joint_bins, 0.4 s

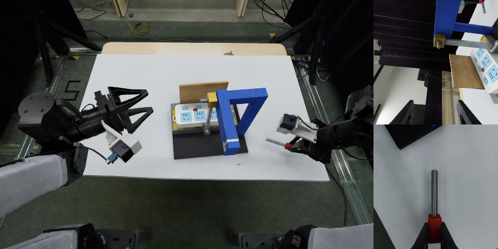R joints -28 97 55 -49 -21 -95, 266 -302 45, 14 33 -93, 92 -39 1, 17. L joints 6 80 21 58 70 85, 301 104 208, 45 -89 -1, -10 -4 -99, 57. Camera 58 1 574, 46 2 -89, 2 -100 -1

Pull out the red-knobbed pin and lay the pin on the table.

128 133 124 137 128 129 1 128 128 128 128 128 128 157
